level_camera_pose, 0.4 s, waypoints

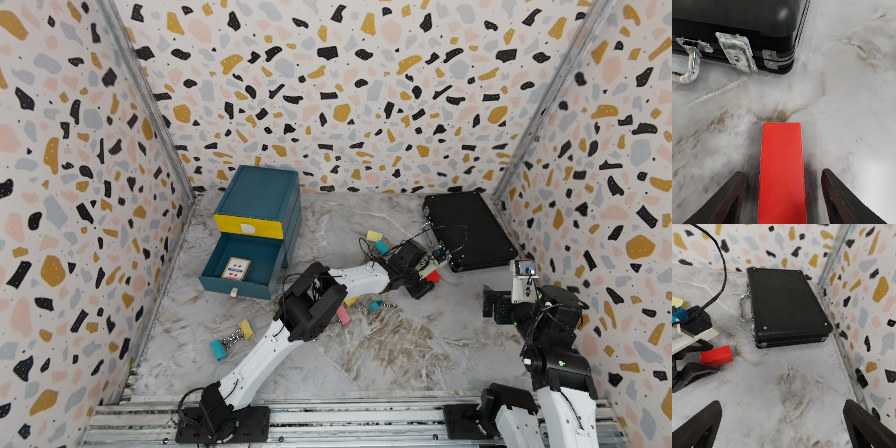R 417 664 385, 13 46 88, 99 -16 -5, 89. L 293 850 521, 67 67 31, 41 1 -91, 57. Camera 874, 2 75 66, 100 -3 0
R604666346513546588599484495089 L573713380567567531541501409057

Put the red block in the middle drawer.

R604666346513547587598484494089 L574713381567567532542501409014
